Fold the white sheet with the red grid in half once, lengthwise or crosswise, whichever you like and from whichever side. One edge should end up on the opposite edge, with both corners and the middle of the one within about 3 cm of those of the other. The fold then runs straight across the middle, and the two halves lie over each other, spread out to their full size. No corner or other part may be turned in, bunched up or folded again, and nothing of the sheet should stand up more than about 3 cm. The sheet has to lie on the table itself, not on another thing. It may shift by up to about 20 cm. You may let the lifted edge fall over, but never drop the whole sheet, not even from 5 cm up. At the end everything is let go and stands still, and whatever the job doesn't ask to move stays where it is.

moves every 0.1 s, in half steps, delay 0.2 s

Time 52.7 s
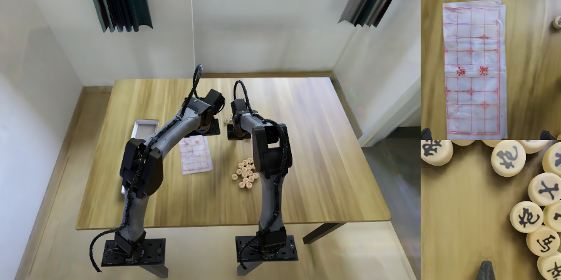C556 R534734414499595532600501502000 L493700395494592538599501513092

hold
hold
R499484499
R499466499
R499458501
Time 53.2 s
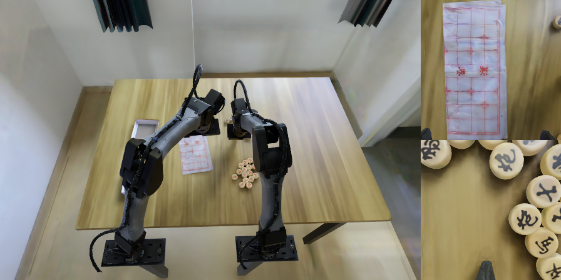C556 R534734414499595532600501502000 L493700395494592538599501513092

R499454501
R525460500
R545468497
R552470498
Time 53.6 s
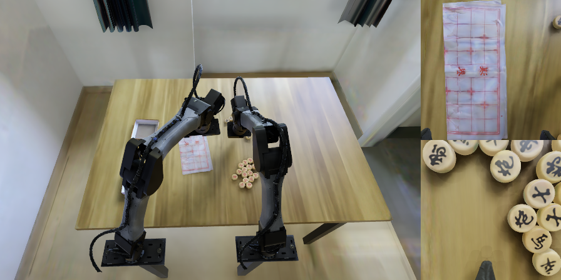C556 R534731414499595531600500502000 L493700395494592538599501513092

R555470501504498501500
R547472499506496503500
R533474496506494503500
R524474496506492503500
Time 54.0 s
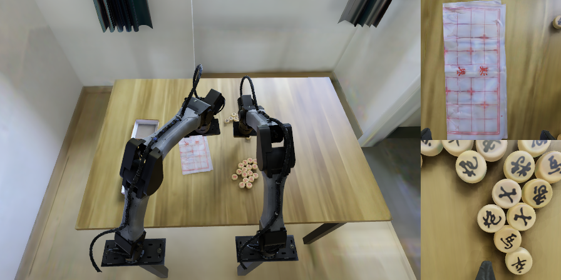C556 R542731415501595530600499499000 L493700395494592538599501513092

R518472499508492503500
R517472500508494503500
R517472500508494503500
R511478500507496504500
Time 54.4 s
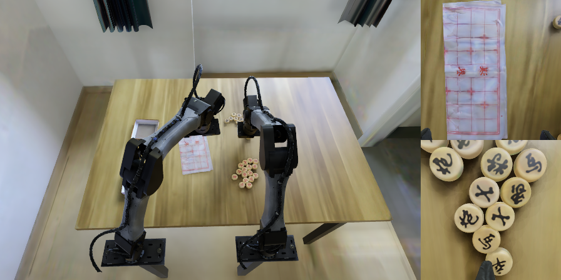C556 R546732414501596529600499500000 L493700395494592538599501513092

R507484499507496504500
R503484497507496504500
R501482499506496503500
R503482497506496503500
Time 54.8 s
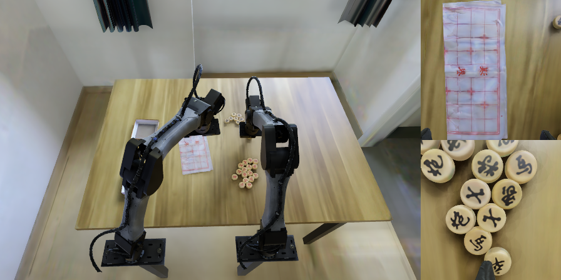C556 R547732415501595530600499500000 L493700395494592538599501513092

R501482496506496503500
R501482496506496503500
R501482496506496503500
R501482499504496504500
R501484501
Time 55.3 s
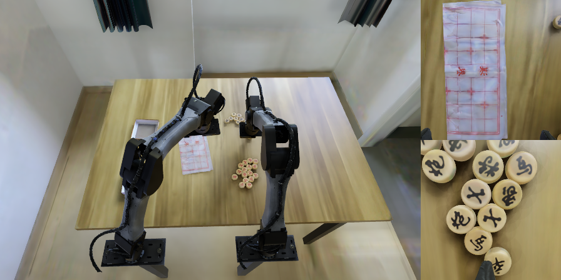C556 R547732414500595531600499501000 L493700395494592538599501513092

R500486503
R497492503
R497496503
hold
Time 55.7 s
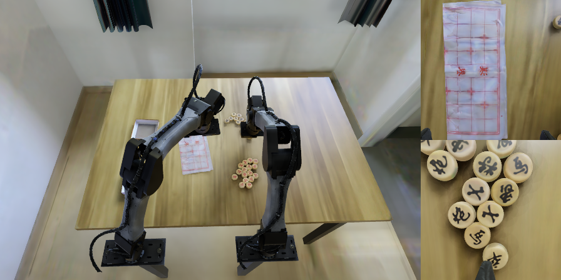C556 R548730414498595533600501502000 L493700395494592538599501513092

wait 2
R508502500
R516504501
R517504503
R514510503
R507516501
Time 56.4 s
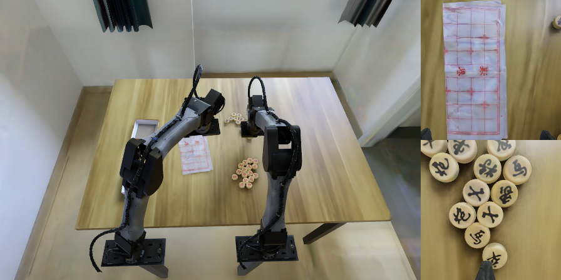C556 R549730415498594533600501503000 L493700395494592538599501513092

R501522501
R501528499
R501530496
R501526496
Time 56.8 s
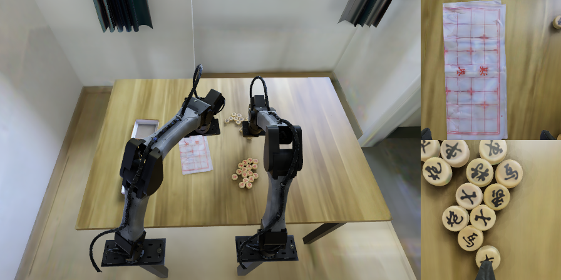C556 R550730415498594534600501503000 L493700395494592538599501513092

R501524496
R501522496
R501524496
R501524496
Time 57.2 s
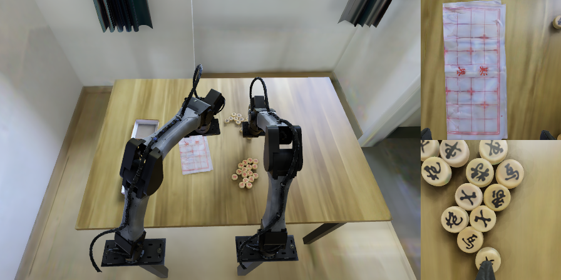C556 R550730415498594535600501503000 L493700395494592538599501513092

R503524494
R501524493
R501520493
R501514496
R500510497
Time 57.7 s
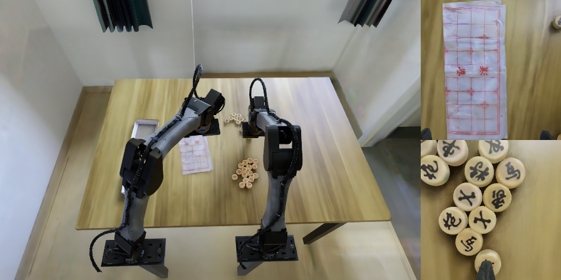C556 R550732415498594534600501503000 L493700395494592538599501513092

R500508497
R500508497
R501508496
R500508497
R500508497
R497508489
R494508483
R482508479
R470508473
R462508473494502497500
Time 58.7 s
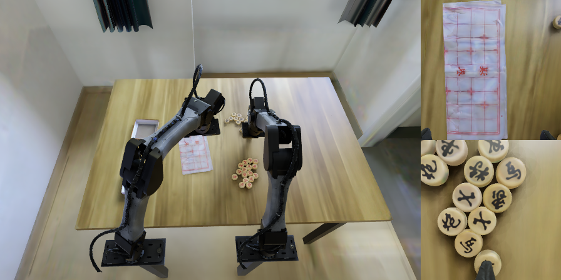C556 R550732415498594535600501503000 L493700395494592538599501513092

R449508475493502499500
R441508480492500500500
R446508483492500503500
R460508489492502503500
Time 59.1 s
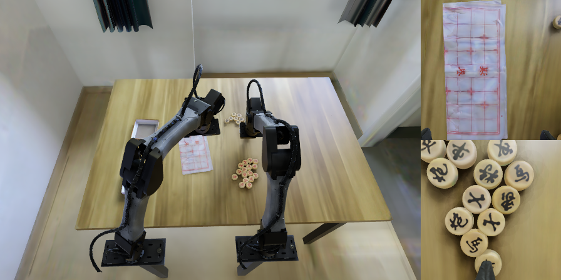C556 R545732416500593537600499503000 L493700395494592538599501513092

R470508493490502501500
R472508494490502501500
R469508492492502500500
R469508492493502501500
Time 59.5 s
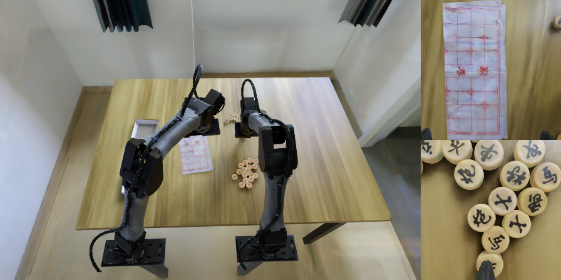C556 R541732416499593536600500503000 L493700395494592538599501513092

R469508492493502501500
R473508490493500501500
R479508487492500500500
R483508486492500500500
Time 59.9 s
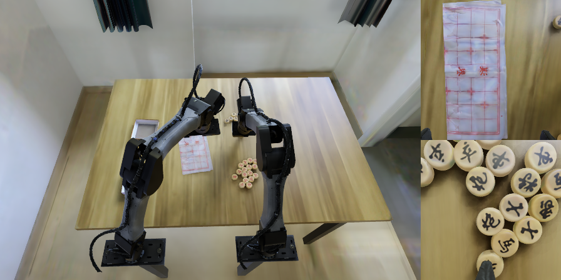C556 R539732418499593537600500502000 L493700395494592538599501513092

R483508486492500500500
R484508484493500501500
R484508484493500501500
R484508484493500501500
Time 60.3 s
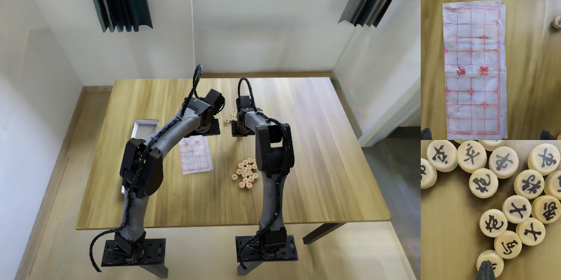C556 R538732418500593536600499502000 L493700395494592538599501513092

R486508486493500501500
R486508486493500501500
R487508487493500501500
R487508487493500501500
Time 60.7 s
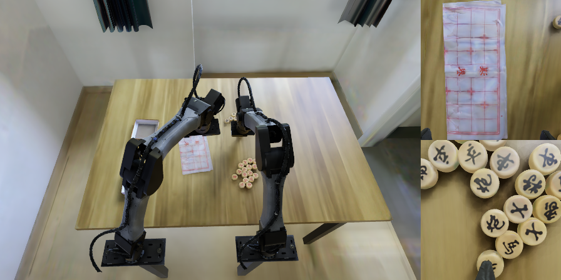C556 R538732418500593536600500502000 L493700395494592538599501513092

R479508484493498501500
R473508482493498501500
R469506477493498501500
R469508475493500501500
R476508476493500501500
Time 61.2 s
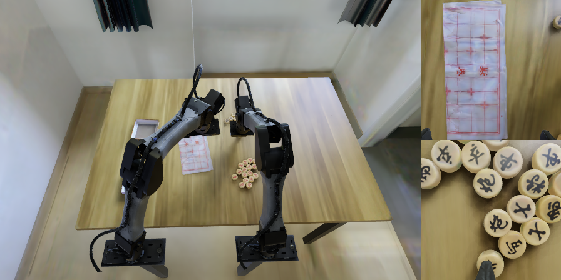C556 R536732418500593536600499502000 L493700395494592538599501513092

R484508476493500501500
R490496479493500501500
R493486479493500501500
R493474479493500501500
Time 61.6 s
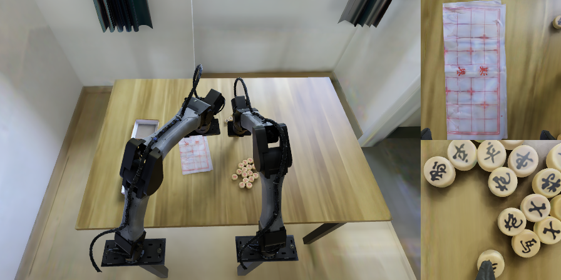C556 R534732417499593537600500502000 L493700395494592538599501513092

R493462479493500501500
R506462503493500501500
R517462525
R523464545
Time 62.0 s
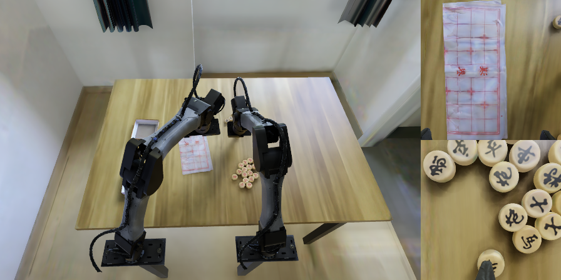C556 R534732415499595532600500502000 L493700395494592538599501513092

R527472547
R528474540
R523472537506498500500
R516470535508498500500
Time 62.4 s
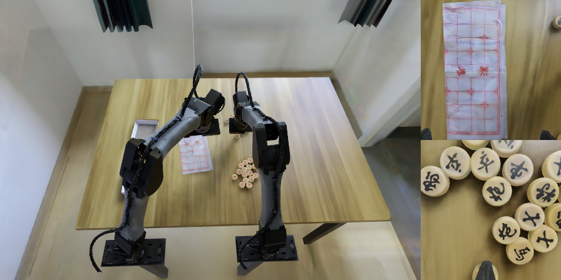C556 R536732420499595530600501502000 L493700395494592538599501513092

R513468533508498500500
R511468531508498500500
R511466531508498500500
R511472525508500500500
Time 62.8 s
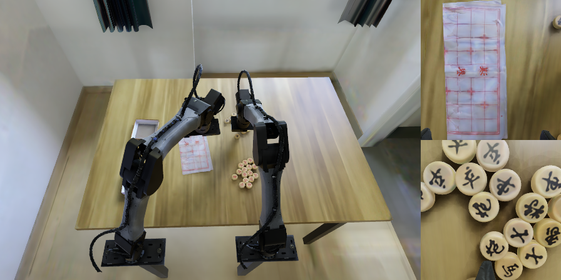C556 R538733424499596529600501502000 L493700395494592538599501513092

R509478520508500500500
R507478516508500500500
R507478516508500500500
R507478516508500500500
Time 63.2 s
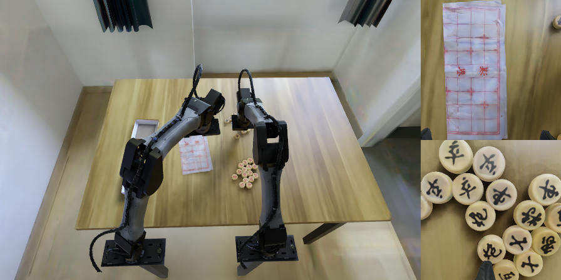C556 R539733425499596529600501502000 L493700395494592538599501513092

R507478516508500500500
R507478516508500500500
R506478514507500499500
R504480513507500499500
R500480511507498499500
R499480510507498499500
R500482508
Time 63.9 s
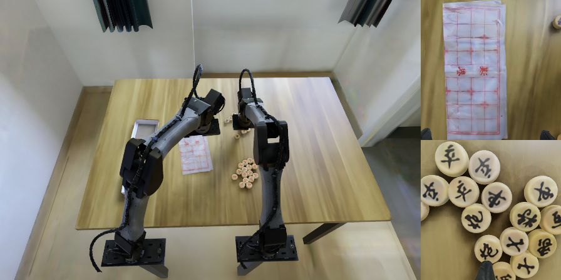C556 R540732426499595530600501502000 L493700395494592538599501513092

R499482507
R499484504
R499484504
R499486501
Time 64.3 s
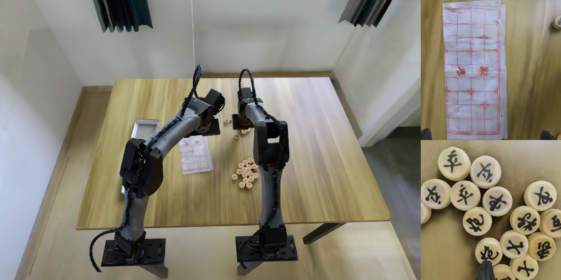C556 R540732426499595531600501503000 L493700395494592538599501513092

R499486501
R500486503
R500488503
R501492501
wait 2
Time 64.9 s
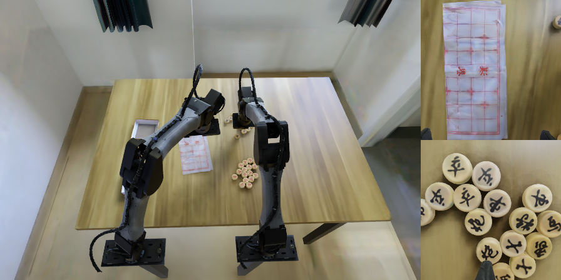C556 R540730427498595533600501503000 L493700395494592538599501513092

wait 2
R503502506
R506502511
R506512508
R504528499
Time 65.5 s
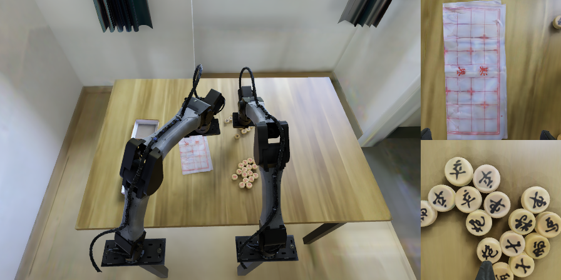C556 R540728428498594535600501503000 L493700395494592538599501513092

R504546490492502500500
R506552489492502500500
R506554489492502500500
R504554487489502500500
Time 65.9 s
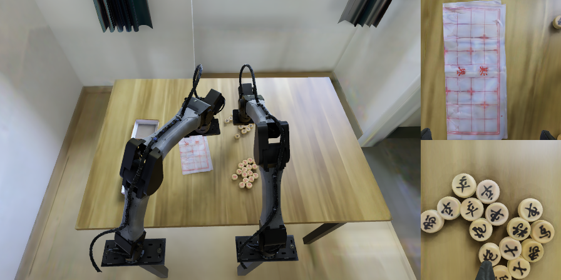C556 R539727430498593537600501503000 L493700395494592538599501513092

R504556484489502500500
R506554483489502500500
R506554483489502500500
R506556483487502499500
R504554482487502499500
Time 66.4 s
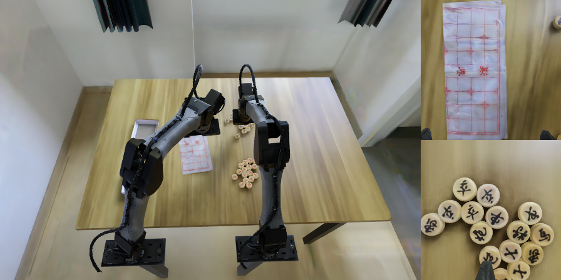C556 R539727431498593538600501503000 L493700395494592538599501513092

R506552483489502500500
R504546484489502500500
R503528492492500500500
R500510497
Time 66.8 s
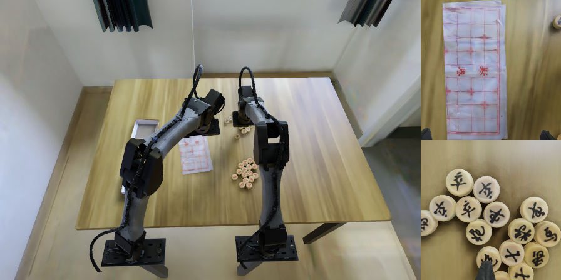C556 R540732429498594534600501503000 L493700395494592538599501513092

R500512497
R500510497
R500510494
R500510494
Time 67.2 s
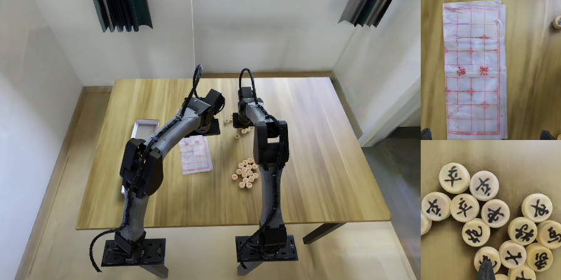C556 R540732429498594534600501503000 L493700395494592538599501513092

R500510492
R494510489
R487510484
R477510483
R472510483
R470510482
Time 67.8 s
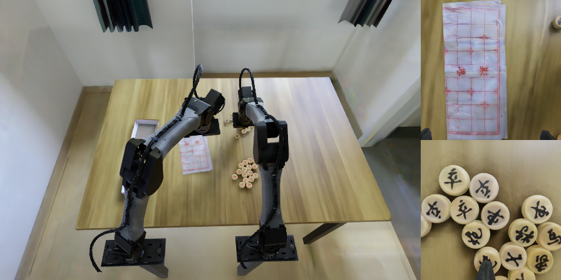C556 R540732429498594534600501503000 L493700395494592538599501513092

R470510482
R466510483
R462510482
R458510483
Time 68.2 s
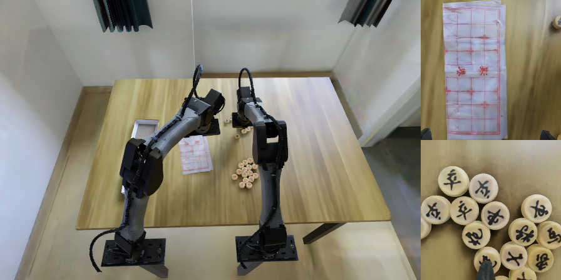C556 R540732429501594535600499501000 L493700395494592538599501513092

R456510482
R460510483
R467510485
R473510484
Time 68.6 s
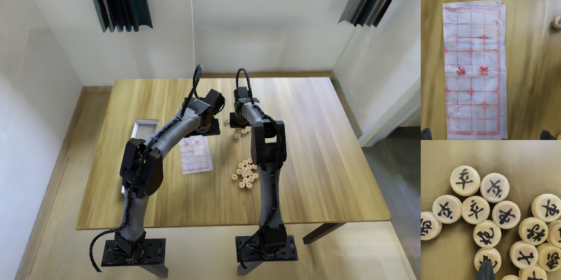C556 R537732429501594535600499501000 L493700395494592538599501513092

R476510487
R476510487
R476510487
R476508487
R476510487
R476508487
R472510483
R466510477
R460510477
R458510475494496503500
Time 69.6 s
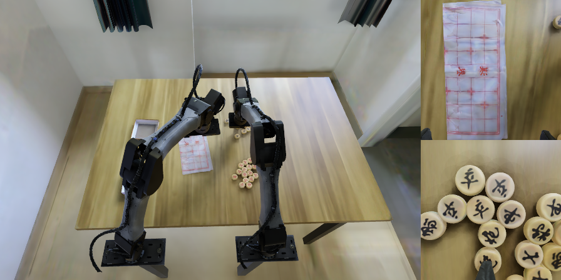C556 R536732429501594535600499500000 L493700395494592538599501513092

R460510475496496504500
R466510475493496504500
R472498475493496504500
R472488475493496504500
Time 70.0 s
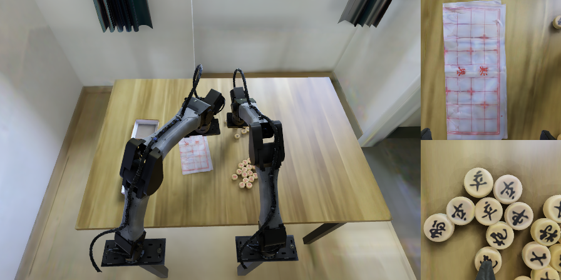C556 R534732430502593536600498500000 L493700395494592538599501513092

R472476475493496504500
R472464475493496504500
R460464497493496504500
R453464521496496504500
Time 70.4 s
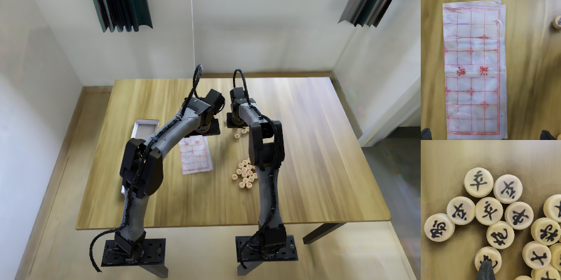C556 R534732429502594535600498500000 L493700395494592538599501513092

R455466540501496504500
R460470537
R468470527
R470468527
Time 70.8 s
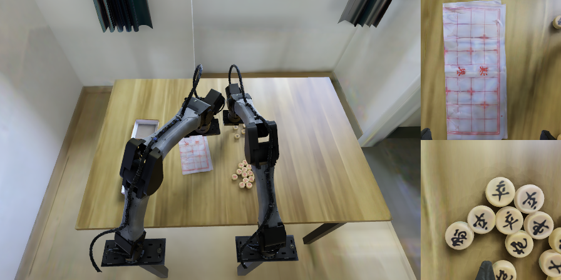C556 R529732433501595531600498502000 L493700395494592538599501513092

R470466524506500503500
R472466520506500503500
R475464520507500504500
R476464518507500504500
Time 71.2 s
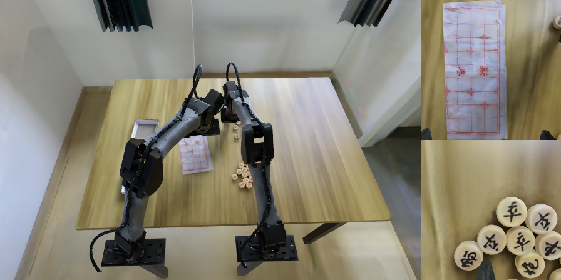C556 R527733436501595530600499502000 L493700395494592538599501513092

R479470513507500504500
R480474509507498504500
R483474506506498503500
R483472506507498504500
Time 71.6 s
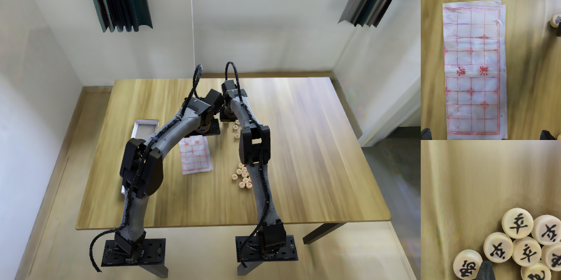C556 R526734438501595530600499501000 L493700395494592538599501513092

R482472507508498503500
R482468507508498503500
R482466510508498503500
R482466510508498503500
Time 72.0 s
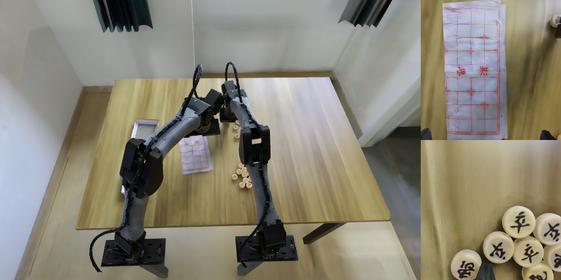C556 R526734437501596529600499501000 L493700395494592538599501513092

R482466510508498503500
R483466509508498503500
R487468510508500503500
R494468511508500503500
R497470511508500503500
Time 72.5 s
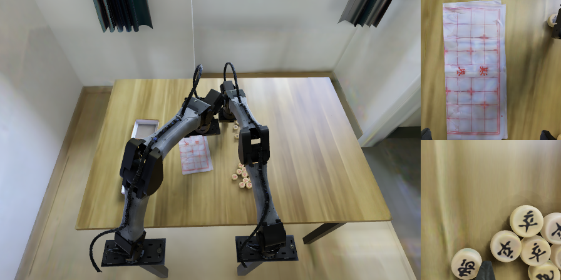C556 R524734437500596529600499503000 L493700395494592538599501513092

R500470511508500503500
R501472510507500501500
R501474507506500503500
R501480504
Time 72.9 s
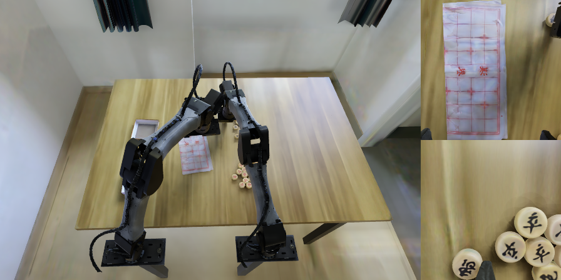C556 R524733438500595531600499503000 L493700395494592538599501513092

R503490503
hold
R501506499
R500508497
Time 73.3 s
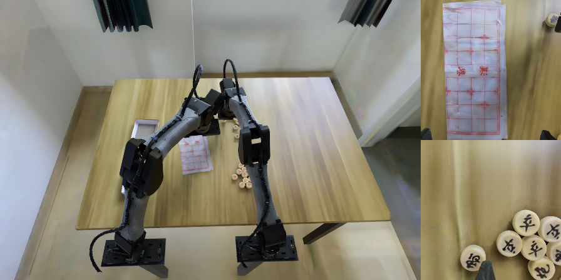C556 R523730439499594533600501503000 L493700395494592538599501513092

R500508497
R501508499
R503508497
R500506497
R500506497
R500506497
R489502497
R479498499
R477496500
R480514497
R487546484489502497500
R496570479484502496500
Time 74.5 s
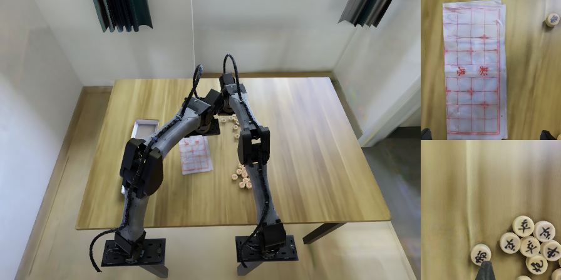C556 R521721442497592539600502503000 L493700395494592538599501513092

R500574483486502494500
R500574486487502496500
R499562493492502497500
R499560496494502497500
